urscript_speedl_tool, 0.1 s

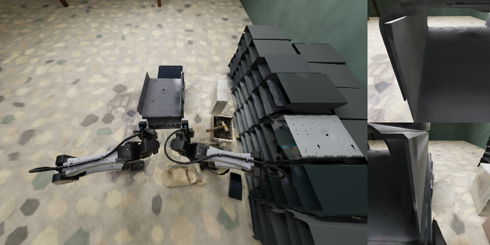R 5 564 251, -4 17 99, 100 0 4, 6. L -199 565 242, -5 19 98, 100 1 5, 6. Camera 853, 1 91 41, 100 -1 0

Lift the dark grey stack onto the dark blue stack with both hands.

speedl(in_tool([0.021, 0.000, 0.101, -0.02, -0.03, -0.01]), a=5) # right
rq_move(255) # right
speedl(in_tool([0.023, 0.011, 0.099, -0.06, 0.00, -0.02]), a=5) # left
rq_move(255) # left
